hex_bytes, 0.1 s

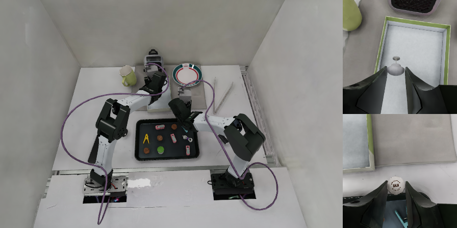R 69 868 534, 3 52 85, 100 -2 -2, 27. L -100 866 690, -19 49 85, 98 -1 22, 26. Camera 969, 1 87 50, 100 -1 0

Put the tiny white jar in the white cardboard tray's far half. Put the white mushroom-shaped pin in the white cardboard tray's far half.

85D8118827BD7FF821E1485984988985D8057D3E22
